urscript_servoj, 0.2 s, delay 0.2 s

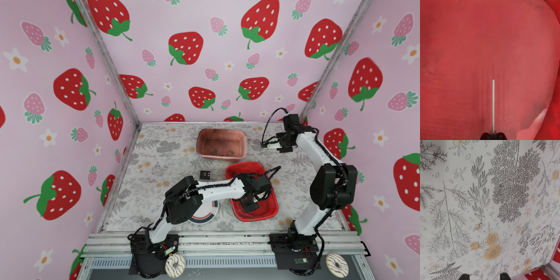R joints 0 101 87 -51 0 -96, 428 -303 149, 42 0 -91, 90 10 42, 22. L joints -70 120 94 -51 3 0, 149 -120 51, 2 -22 -97, -94 -33 6, 4. Camera -124 63 878, 63 0 -77, -1 -100 0
servoj([0.0007, 1.7632, 1.5162, -0.8856, -0.0019, -1.6695]) # right
rq_move(195) # right
servoj([-1.2198, 2.0942, 1.6330, -0.8913, 0.0477, 0.0079]) # left
rq_move(243) # left

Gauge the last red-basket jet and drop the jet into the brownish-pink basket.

servoj([-0.0011, 1.7469, 1.5036, -0.8766, -0.0027, -1.6582]) # right
rq_move(193) # right
servoj([-1.2307, 2.1156, 1.6356, -0.8711, -0.0116, -0.0048]) # left
rq_move(255) # left
